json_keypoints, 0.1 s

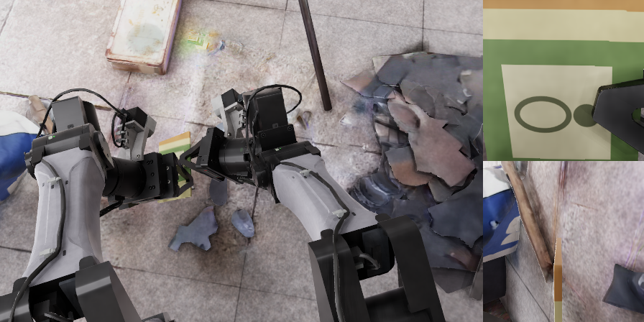R 306 150 101, 4 85 -53, 7 -53 -85, 3. L 257 171 98, 26 -47 -85, 17 -84 52, 70. Camera 51 19 809, 35 5 -94, 15 -99 0
{"right": {"points": [301.0, 48.7, 164.1, 305.4, 156.5, 110.5, 307.0, 144.4, 91.0]}, "left": {"points": [226.4, 226.8, 199.7, 264.8, 133.0, 121.4, 249.7, 208.3, 75.1]}}

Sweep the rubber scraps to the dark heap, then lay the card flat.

{"right": {"points": [301.5, 49.2, 158.1, 306.6, 156.1, 102.8, 308.1, 145.4, 85.9]}, "left": {"points": [226.8, 225.5, 198.8, 263.0, 135.0, 118.5, 251.5, 200.8, 77.5]}}
